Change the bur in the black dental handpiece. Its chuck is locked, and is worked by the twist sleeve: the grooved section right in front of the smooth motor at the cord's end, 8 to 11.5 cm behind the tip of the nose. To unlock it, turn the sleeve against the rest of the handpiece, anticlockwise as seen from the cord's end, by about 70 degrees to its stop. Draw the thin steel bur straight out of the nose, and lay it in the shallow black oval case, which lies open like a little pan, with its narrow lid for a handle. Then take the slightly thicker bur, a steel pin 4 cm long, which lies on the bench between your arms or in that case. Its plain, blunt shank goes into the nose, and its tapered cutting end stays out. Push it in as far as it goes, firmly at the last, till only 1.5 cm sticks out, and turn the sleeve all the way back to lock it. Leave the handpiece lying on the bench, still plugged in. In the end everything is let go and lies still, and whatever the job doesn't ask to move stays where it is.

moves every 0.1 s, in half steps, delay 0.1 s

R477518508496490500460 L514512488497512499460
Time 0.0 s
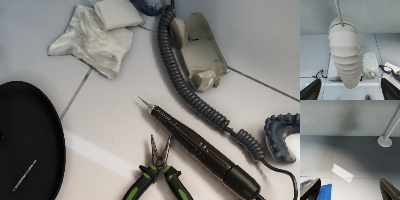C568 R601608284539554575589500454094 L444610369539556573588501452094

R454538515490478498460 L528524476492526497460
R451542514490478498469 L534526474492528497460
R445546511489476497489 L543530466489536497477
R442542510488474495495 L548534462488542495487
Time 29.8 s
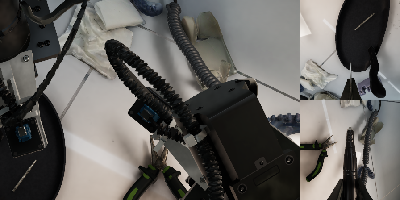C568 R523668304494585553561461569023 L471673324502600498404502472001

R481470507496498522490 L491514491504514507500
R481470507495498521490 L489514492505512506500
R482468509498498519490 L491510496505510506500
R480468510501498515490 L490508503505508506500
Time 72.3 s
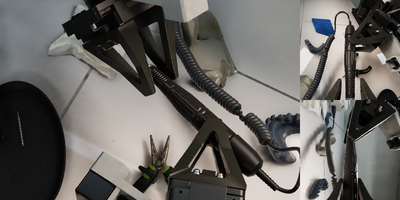C568 R519662309515509598503400509023 L508663319547544424431465437030

hold
hold
hold
L500502500499500503471
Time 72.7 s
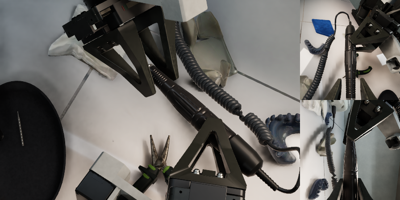C568 R519662309515509598503400509023 L508663320547544424430466437030

L500502500501500502471
L500500500499500503486
L500500500499500503486
L500500500499500503486
R501500502499500503490
R500500500497500504490
R500500500489500513490
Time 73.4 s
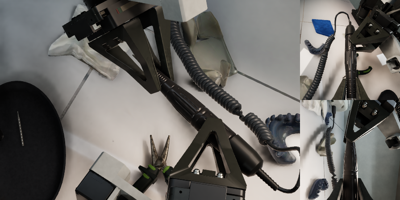C568 R520662309515509598503400509023 L508663320547544424430466437015

R498500501482500521490
R498502501474500532490
R499508503468502539490 L500504504506502499490
R498512505465504545490 L502508508511502494490
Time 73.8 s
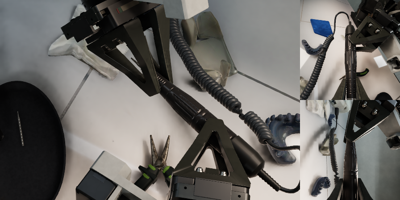C568 R519661308513520597511402519023 L508662318547541422433459438015

R498514505463506546490 L503508510514504493490
R498514505462506549490 L503510510514504493490
R498512505460506550490 L502508508512504494490
R499512503460506550490 L502506508512504492490
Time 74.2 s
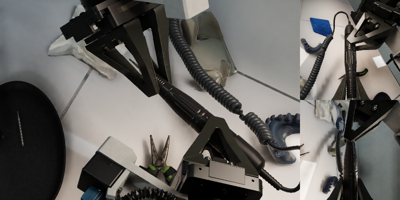C568 R519661308508538592528410535023 L508663318547542422433459438015

R498508501460506550490 L504504507510502493490
R497504499462506549490
R496502497461506547490
R495502496460506550490 L497498499
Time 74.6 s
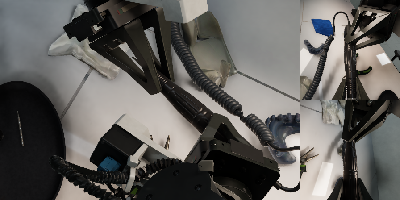C568 R520663308501555584545425549023 L508664319547544423430465437015

R495500496460506550490 L497496499
R495498496459506551490 L497496499
R495498494458506549490 L497496499
R494494492458506549490 L496494497
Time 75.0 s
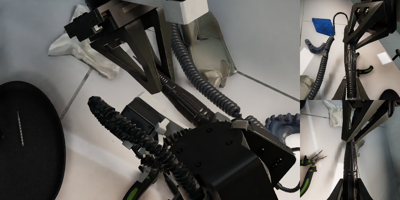C568 R520664309489567573559445559023 L509664320547545424429468437015

R493492490460506548490 L495492496493498504490
R493490490469504536490 L497490495493498504490
R493490490478504527490 L497490495493498504490
R494490492485504519490 L495492496493498504490
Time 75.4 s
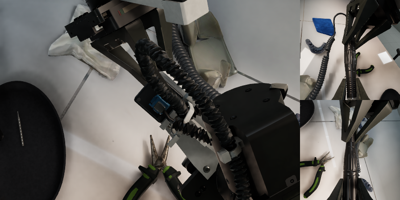C568 R520664309480574565566461565023 L508664320547545424430467437015

R495490494488506515490 L495492496495498503490
R496488493489506513490 L497492495494498501490
R497488495489506510490 L498492496494498501490
R498490496491504509490 L498494496
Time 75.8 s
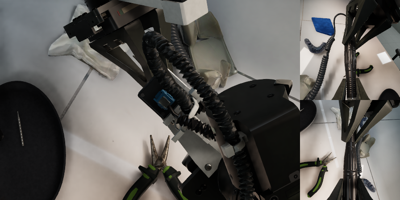C568 R519664308478575562568466565023 L508664320547545424430466437015

R499492498495504507490 L499496498
R500494500
R500496500
R501496502
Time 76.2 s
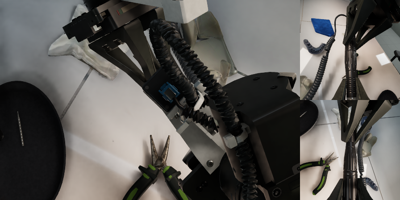C568 R519663308477576560570470565023 L508663319547543423431465437015

R501496502
R501496502
R501496502497500504490
R501498502491500509490
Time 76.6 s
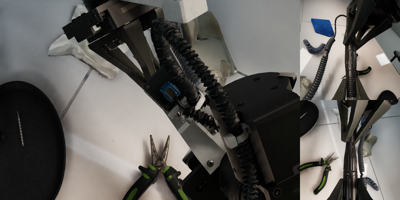C568 R519663307476576560570471565023 L508663319547543423431464437015

R501498502488500515490
R498500501484500517490
R496502500489498513490 L498506501
R496504500493498508490 L498508501505502502490
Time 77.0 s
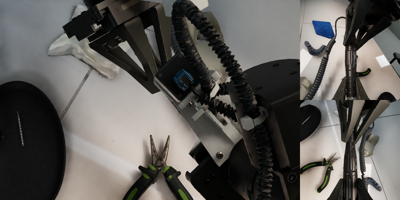C568 R519662308471578556572479566023 L509662319549541423431464437015

R496506502 L496510502505504502490
R496508502 L496512502506504503490
R496508502 L496512502506504503490
R496508502 L496512502506502503490
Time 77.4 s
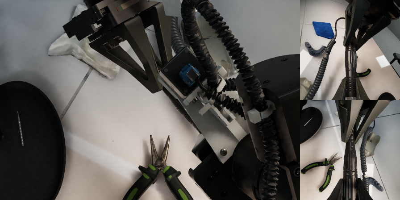C568 R519662307470578555573482566023 L509662319549541423431464437015

R496508502 L496512502506502503490
R496508502 L496512502506502503490
R497508504 L496512502506502503490
R497508504 L496512502506502503490
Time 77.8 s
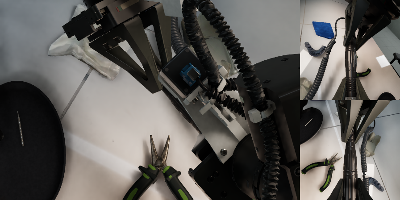C568 R519662307469578555573482566023 L508662319549541423431464437015

R497508504495498503490 L496512502506502503490
R497506504490498507490 L496512502506502503490
R497508504490498507490 L496512502505502504490
R496508502493498504490 L498512501505502504490
R496508502 L498512501505502504490
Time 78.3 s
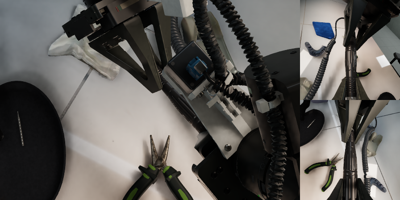C568 R519662307466578552574488566023 L508662319549541423431465437015

R499508503 L498512501
R499508503 L498510501
R499508503 L498510501
R499508503 L498510501
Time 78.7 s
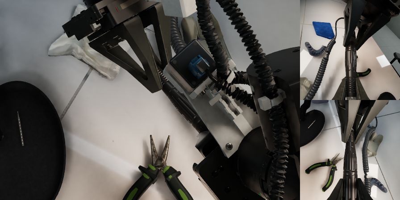C568 R519662308466578552574488566023 L508662319549542423431465437015

R498506501 L498510501
R500506500 L499508498
R499504498 L499506498
L499504498
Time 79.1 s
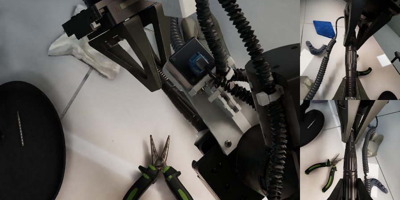C568 R519662308466579551574489566023 L508662320549543424431466437015

L499504498
L499504498
L499504498
L499504498
L499504498
L499504498
L499504498
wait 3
R499502498496498505490
R499502498491498509490
R499502498491500509490
R499498498493500508490
R501496497497500506490
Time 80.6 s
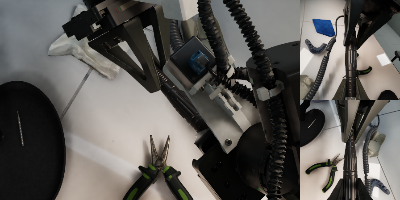C568 R519663308465579550574491567023 L508663320548544424431465437015

R501496497497500506490 L502496499
R501496497497500506490 L502496499
R501496497497500506490 L501496497
R499496498
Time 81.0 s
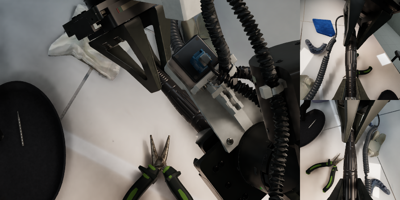C568 R519663308464579549574493567022 L508663320548544424431465437015

hold
hold
hold
hold
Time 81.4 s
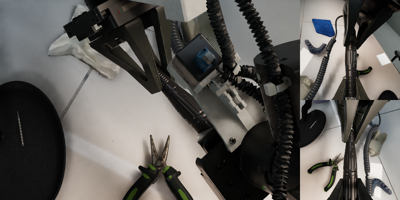C568 R519663308463579548574494567022 L508663319547544424431465437015

R498496501497500506490
R498498501492500511490
R498498501492500511490
R498498501497500506490
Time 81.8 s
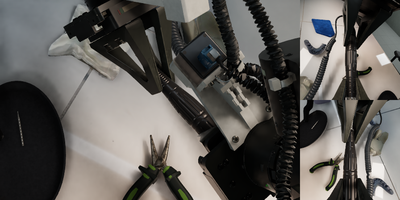C568 R519663307460580545574499567022 L508663319547544424431465437015

hold
hold
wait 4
L499498503499500498516
L498498501499500498516
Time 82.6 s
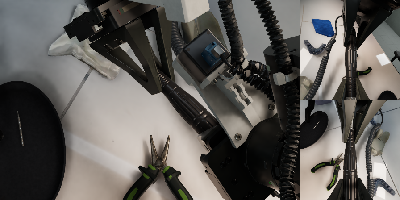C568 R519663307459580545574500567022 L508663319547544424431465437016

L498498501499500498514
R500498504 L504488495495498494500
R500500504 L508486494492498493500
R500500504 L508486494492498493500
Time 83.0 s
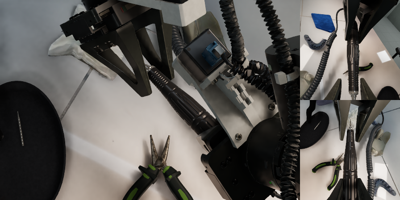C568 R519662307459579545574501567022 L507665320545548425431465436030

R500500504511500487490 L509484495494498492500
R500500504521500476490 L507486496495498494500
R503500505532500466490 L505490497495500496500
R505498504540500459490 L504494498
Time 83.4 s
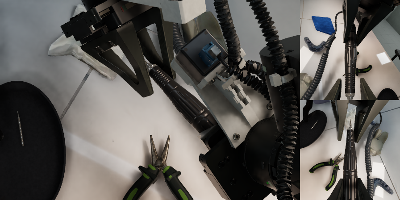C568 R518662308463580548574493567022 L508664320547545424431465437030

R511500503544502455490 L504496498
R517504507545504452490
R517504507545504452490
R518500509545504452490
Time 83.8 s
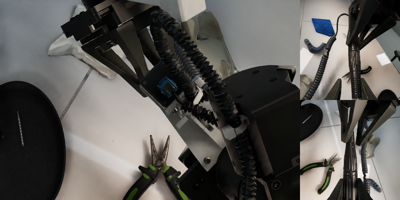C568 R517663307477576560568468566022 L508663320547544424431465437030

R521494510548506453490
R523488513550506454490
R523488513550506454490
R523486513550508454490
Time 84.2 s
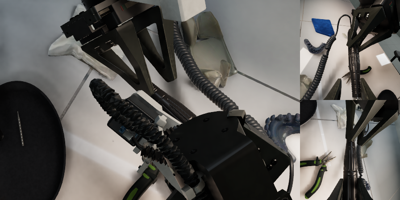C568 R517664307490568573557444560022 L508663320547544424431465437030

R520486512550508454490
R520490512550508454490
R519490510550510454490
R520488508550510454490
